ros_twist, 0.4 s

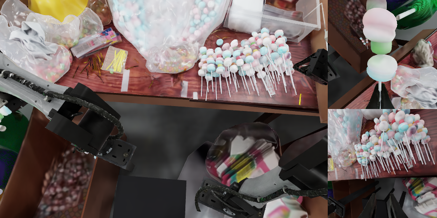R 391 -244 241, 34 46 -82, 16 -89 -43, 22. L 2 460 190, -8 28 -96, 30 92 24, 3. Camera -65 -25 814, 32 14 -94, 40 -92 0

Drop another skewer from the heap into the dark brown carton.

right_twist: {linear: {x: 0.000, y: 0.000, z: 0.000}, angular: {x: 0.00, y: 0.00, z: 0.00}}
right_gripper: {position: 0.022}
left_twist: {linear: {x: -0.001, y: 0.000, z: 0.000}, angular: {x: -0.02, y: 0.00, z: 0.00}}
left_gripper: {position: 0.002}
